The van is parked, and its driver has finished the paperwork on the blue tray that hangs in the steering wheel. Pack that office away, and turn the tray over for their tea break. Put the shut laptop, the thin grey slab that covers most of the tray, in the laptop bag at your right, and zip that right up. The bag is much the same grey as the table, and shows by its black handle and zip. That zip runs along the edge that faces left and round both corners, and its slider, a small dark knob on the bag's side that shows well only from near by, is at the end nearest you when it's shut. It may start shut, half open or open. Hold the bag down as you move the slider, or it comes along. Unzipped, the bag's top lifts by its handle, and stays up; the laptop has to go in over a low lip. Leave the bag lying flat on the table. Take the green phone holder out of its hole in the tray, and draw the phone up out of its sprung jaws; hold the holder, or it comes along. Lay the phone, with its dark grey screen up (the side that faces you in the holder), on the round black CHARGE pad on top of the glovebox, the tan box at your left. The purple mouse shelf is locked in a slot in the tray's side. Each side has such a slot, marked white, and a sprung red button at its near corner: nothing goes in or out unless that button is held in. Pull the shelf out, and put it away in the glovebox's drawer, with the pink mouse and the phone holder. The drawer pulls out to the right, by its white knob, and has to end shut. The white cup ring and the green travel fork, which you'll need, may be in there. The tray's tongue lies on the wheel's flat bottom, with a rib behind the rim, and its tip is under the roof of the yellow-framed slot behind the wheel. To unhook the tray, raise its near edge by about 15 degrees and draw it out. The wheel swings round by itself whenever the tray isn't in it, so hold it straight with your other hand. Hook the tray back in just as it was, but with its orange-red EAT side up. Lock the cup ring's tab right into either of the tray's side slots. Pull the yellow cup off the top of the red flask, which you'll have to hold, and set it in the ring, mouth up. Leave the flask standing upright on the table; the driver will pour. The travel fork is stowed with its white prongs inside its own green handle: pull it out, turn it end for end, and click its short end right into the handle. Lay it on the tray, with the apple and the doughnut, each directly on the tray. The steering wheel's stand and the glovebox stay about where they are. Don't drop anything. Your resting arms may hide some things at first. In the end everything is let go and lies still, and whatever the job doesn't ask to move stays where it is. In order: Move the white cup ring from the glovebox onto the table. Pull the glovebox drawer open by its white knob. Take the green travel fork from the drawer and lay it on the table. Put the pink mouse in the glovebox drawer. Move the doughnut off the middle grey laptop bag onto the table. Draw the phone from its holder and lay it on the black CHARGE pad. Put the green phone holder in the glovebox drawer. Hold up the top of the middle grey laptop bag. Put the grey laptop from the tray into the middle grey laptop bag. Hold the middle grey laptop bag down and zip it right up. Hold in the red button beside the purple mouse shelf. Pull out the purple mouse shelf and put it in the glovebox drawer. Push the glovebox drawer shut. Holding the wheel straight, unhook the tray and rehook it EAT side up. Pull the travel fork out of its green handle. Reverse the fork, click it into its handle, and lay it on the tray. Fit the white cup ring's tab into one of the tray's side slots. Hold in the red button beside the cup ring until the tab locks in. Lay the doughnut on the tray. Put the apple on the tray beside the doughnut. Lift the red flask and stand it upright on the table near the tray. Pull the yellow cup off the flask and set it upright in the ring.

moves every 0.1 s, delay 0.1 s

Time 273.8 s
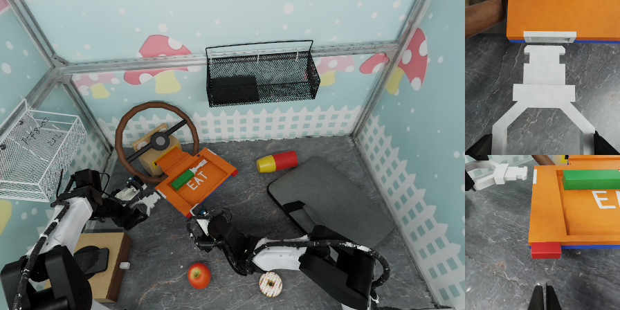C550 R463692338433543560567499575000 L414688348533586538575501434079

L504509500
L503509499
L501508498
L500508498
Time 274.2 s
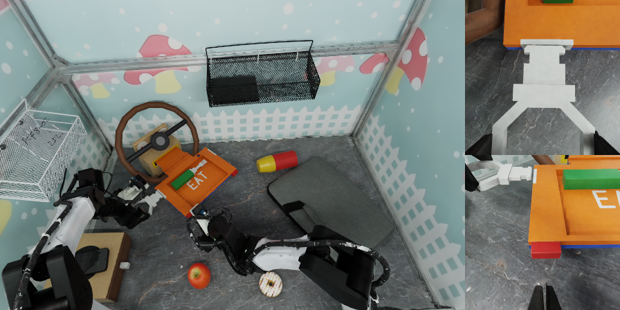C550 R463692338433543560567499575000 L415688349533586539575501433079

L500508498
L500508498
L500507498
L499504499
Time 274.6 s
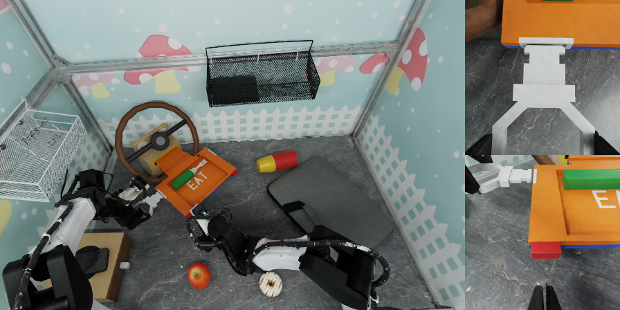C550 R463692338433543560567499575000 L415689349533586538575500434079

L498502500
L498501500
hold
hold
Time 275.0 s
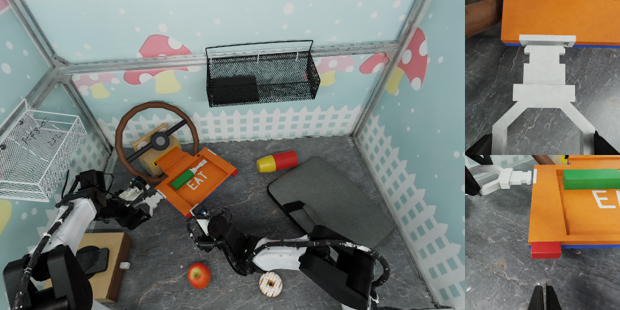C550 R463692338433543560567499575000 L415689349532586538576501435079

hold
hold
R510518494491500487500 L501501500
R520536487481499473500 L503501502
R526535483472499463500 L504501503
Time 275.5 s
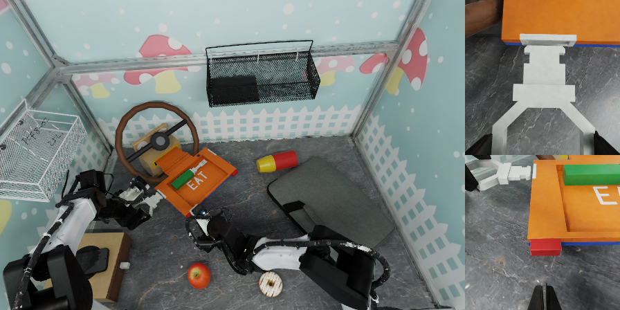C550 R464694338435548559566498575000 L415689349532587538576501435079

R532529480466500457500 L505501504
R529518481466501458500 L505501505
R529520481465501457500 L504501505
R522526486470500463500 L503501505
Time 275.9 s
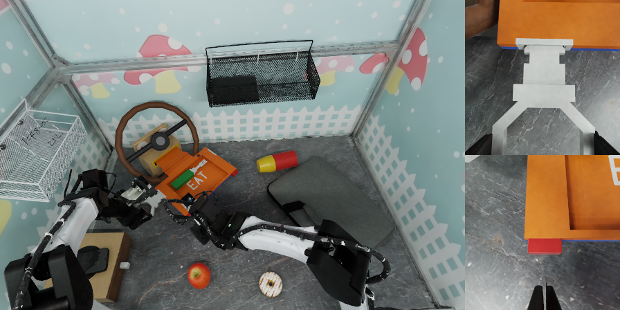C550 R463692338452577543566499575000 L416690349532587538576501435079

R515526491476500470500 L503501505
R506522497485500481500 L502500504
R497515503492500491500 L501500504
R500511500496500495500 L501500504
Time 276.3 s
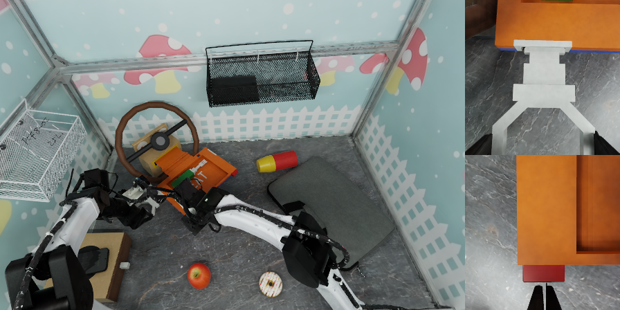C550 R461694341469591528566499575000 L417690349531587538576501435079

R503509497497500496500 L501500504
R506508495497500496500 L501500504
R505507496497500497500 L501500504
R504507496498500497500 L501500504
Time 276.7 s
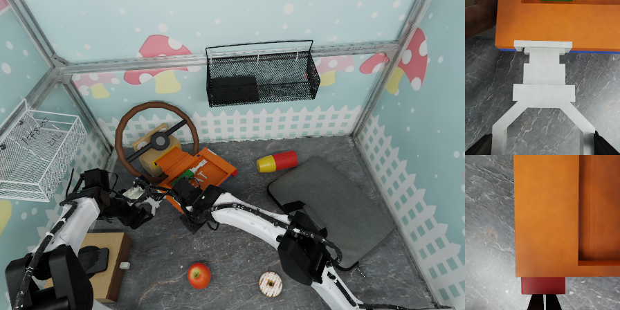C550 R460695341470592527566499575000 L417690349531587538576501435079

R504508496498500497500 L501500503
R503507497498500497500
R502506497
R501503498
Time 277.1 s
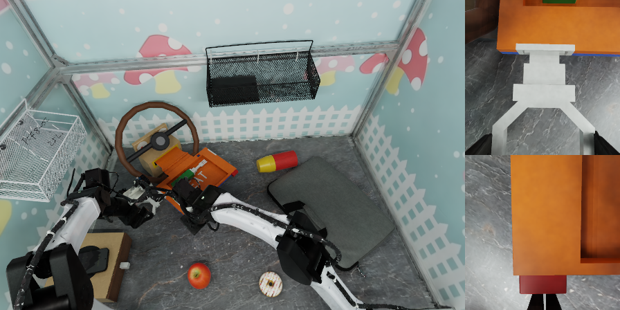C550 R461696341472593525566499575000 L417690350532587538576501435079

hold
hold
hold
hold
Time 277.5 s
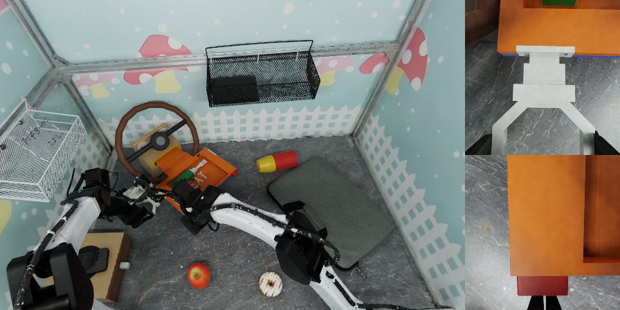C550 R461697341473593524566499575000 L417690350532587538576501435079

hold
R497501502
R496503505
R494506508
R494509509
R495510510
R495509513
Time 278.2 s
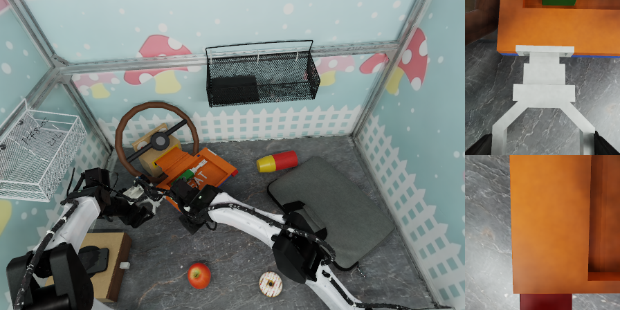C550 R460698342473593524566500575000 L417690350532587538576501435079

R495505513
R496502511
R497501510502500502500
R496500510503500503500
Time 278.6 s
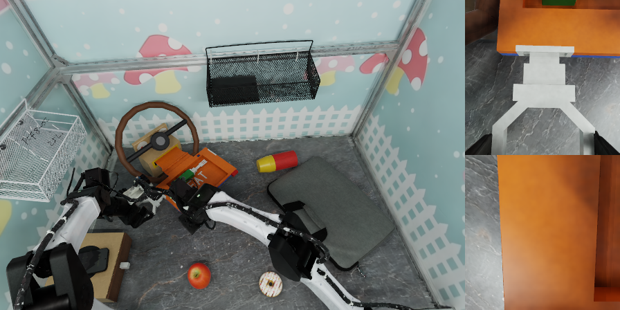C550 R459700342475594522566500575000 L417690350532587538576501435079

R495500510503500503500 L501500501
R495500510503500503500 L502500502
R495500510503500503500 L504500505
R496500509503500503500 L505500507
R497500507502500502500 L507500511
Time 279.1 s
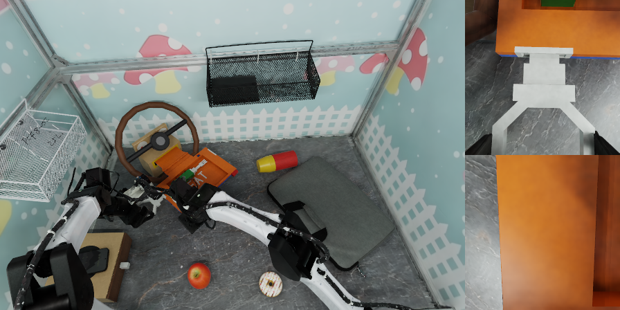C550 R459700343474594522566501575000 L418690351532587538576500435079

R498500505 L508500513
R497499505 L510500514
R497499505 L510500514501501500490
R497499504 L507501510
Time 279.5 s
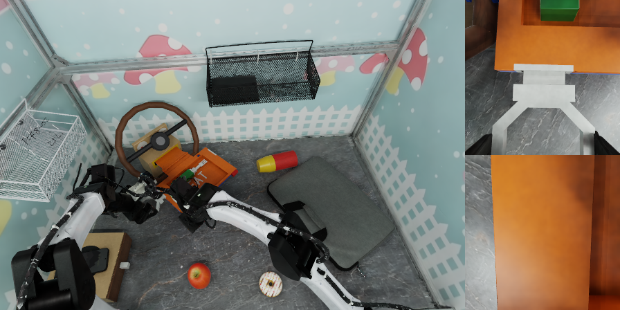C550 R459700343473594522565501576000 L421690354532587537576500435079

R497499504 L505501506
R497499504 L503501503
R497499504 L502501503
R497499504 L502501503
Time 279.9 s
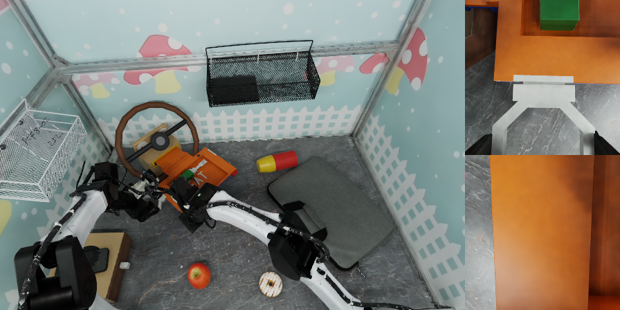C550 R459700343473594522565501576000 L421690355532587537575500434079

R497499504 L502501503
R497499504 L502501503
R497499504 L501500502
R497499504
R497499504
R497499504
R497499504
R497499504
R503492499503501503540 L501500501500500499514
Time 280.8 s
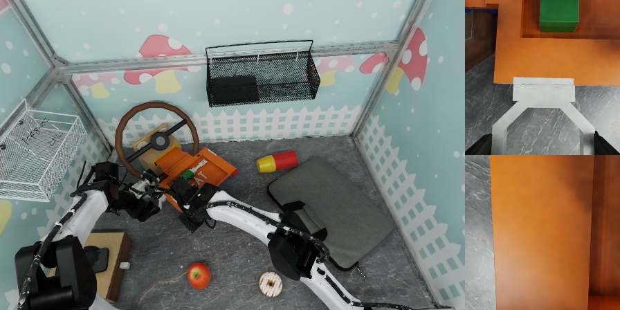C550 R459700343473594522565501576000 L422690355532587538575500434079

R508486493504501505540 L501500501500500500513
R522477482506499508540 L501501500500500499512
R534459468506498509540 L498501497
R548454456507495511540 L498498492496498500500
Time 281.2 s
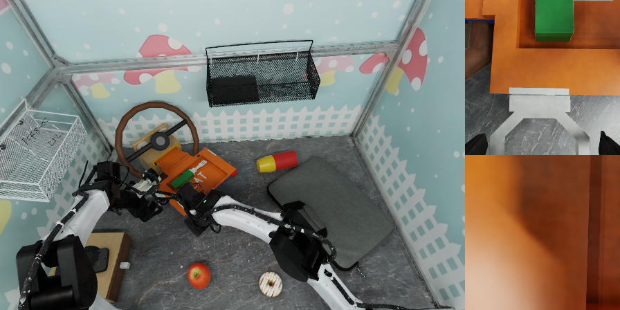C550 R464705342472593525566500575056 L423689356534586539574501433091

R556459449507493511526 L499495488494498500500
R567476442505491507511 L504478485494497500500
R571489438503491504500 L509463482495497500500
R573496436501490502500 L519461464499498499500
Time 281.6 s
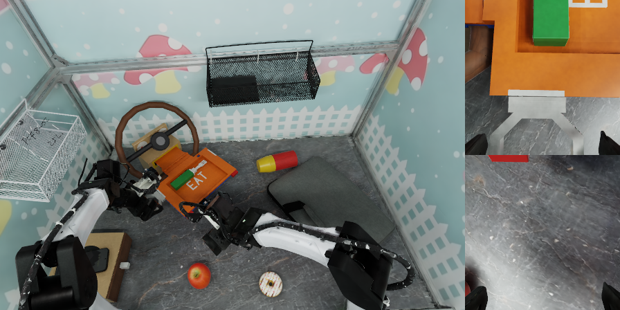C550 R483696329461586533564500577091 L425687356535586537574499433091

R574499433500490501500 L525465445502498498500
R577502432499489500500 L530479426501498497500
R581507431498489498500 L533494418498497496500
R582510432497490498500 L532507420497496496500
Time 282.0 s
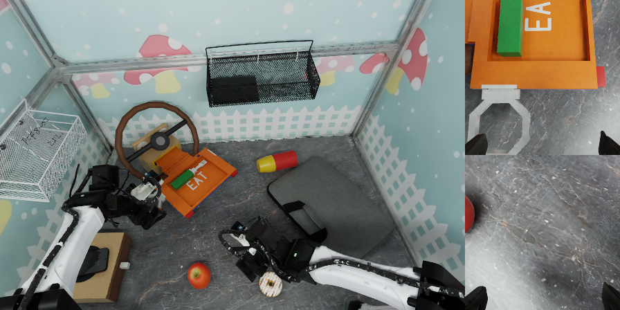C550 R506694312454581536559498581091 L434674342537582543573502432091

R583514432497490497500 L530514421496495497500
R566520442497490498500 L524522425496491498500
R549526453497491499500 L519528429496488499500
R524537471495493495500 L517535435497486499500
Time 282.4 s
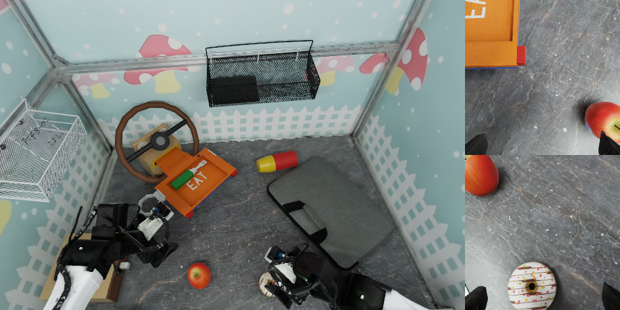C550 R524690298441569541554498584091 L446676317544578545572500430091

R507544482494494492500 L517537441499486499500
R505539486492495490500 L520536459501490499500
R508528485493495491500 L520534479503491498500
R509514484494496494500 L510537500501491502500
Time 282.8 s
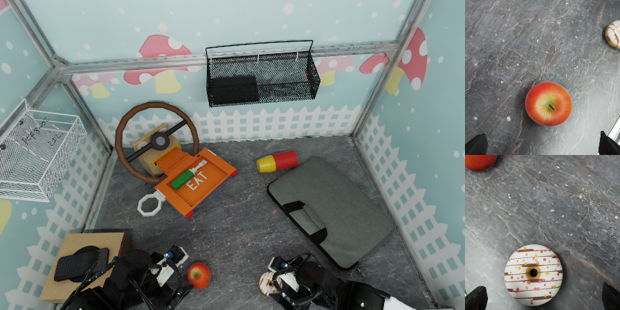C550 R526700296442572538553497585091 L459685294551575542566497425091

R510512484495496494500 L502537512501491504500
R511513484494496494500 L495523517502490504500
R511513484494496494500 L494512514503493503500
R511513484494496494500 L493502512505494502500
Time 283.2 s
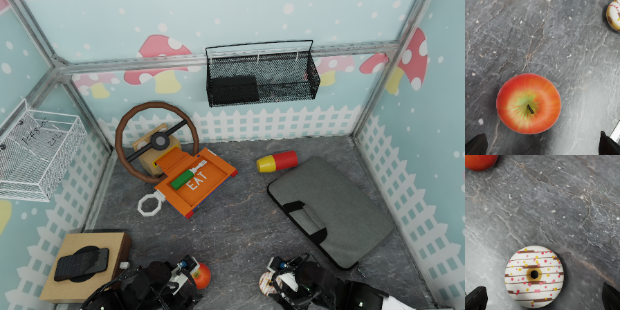C550 R525700296442572538552497585091 L463695292549578539566496425091

R511513484494496494500 L492502510505494502500
R512514485494497493500 L491503509504494503500
R513515487494498492500 L490504508503494503500
R512515490495499493500 L491505506503495503500
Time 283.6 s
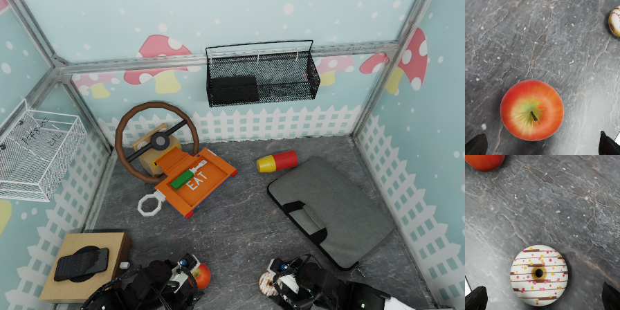C550 R525700294441572536550498587091 L463694294549577542567497426091

R510512493496500494500 L493504504502496502500
R507508496497500496500 L496502502
R504503498
hold
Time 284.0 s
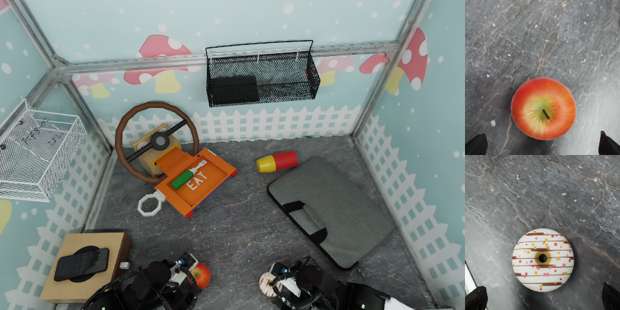C550 R528703291444576532549499587091 L461695295545577545570500429091

hold
R499498501
R499498502
R499498502
R499498501
R499498501
R499498501
R499498501
R499498501
R487497508503500505500 L509501508502501497500
R475496514506500510500 L517501517505501494500
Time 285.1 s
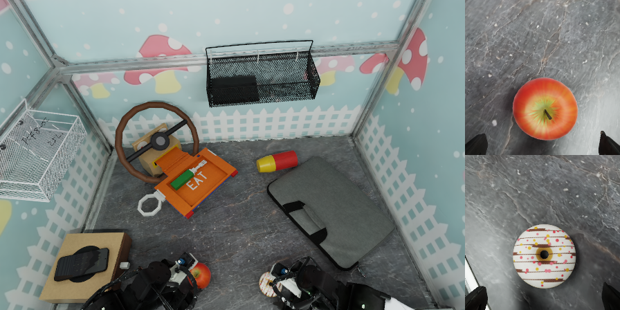C550 R528703291444577531549499587091 L461695296545576546571500429091

R471504516505500509500 L520508521505501495500
R473512515504500507500 L521511521505501495500
R481520511501500502500 L516517516502501498500
R488526507500500498500 L512522511499501501500
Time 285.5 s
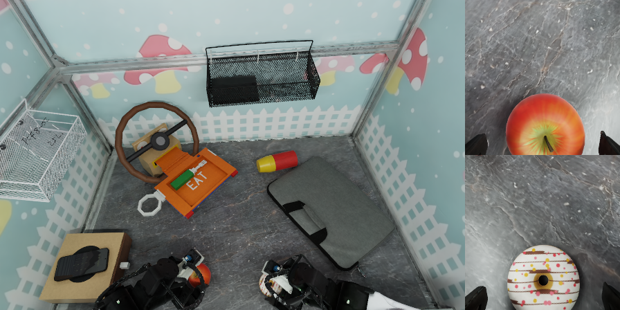C550 R522707295443575533549499587091 L465701300546576547571500430091

R492517504 L508514507
R494506503 L506505505
R494497503502499504500 L505496504503501497500
R498499501 L505495504503501497500
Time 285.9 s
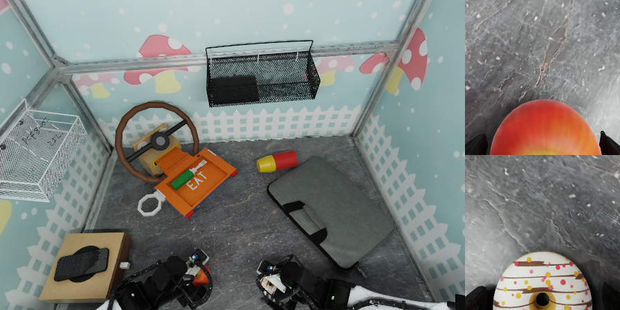C550 R521713296445578532549499587091 L466707301544578545571500430091

L503498502
R501502499
R501502499
hold
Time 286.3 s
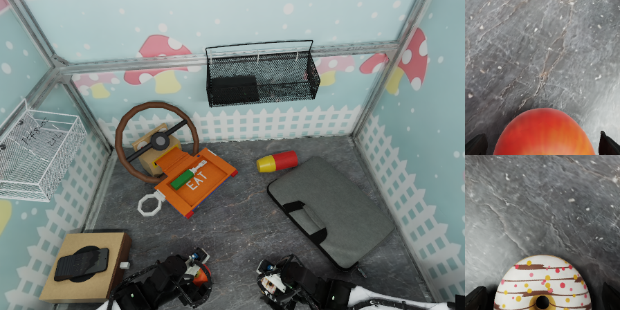C550 R520713296444577532549499587091 L467705302546576546571500430091

hold
hold
hold
hold
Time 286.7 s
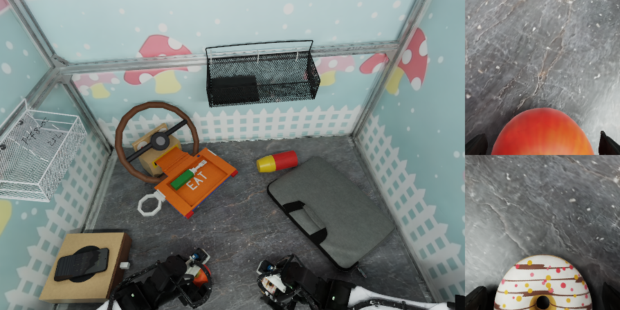C550 R520713296444576532549499587091 L468706302546576546571500429091

R500500500500500500494
R500500500500501500494
R500500500500501500488
R500500500500501500488
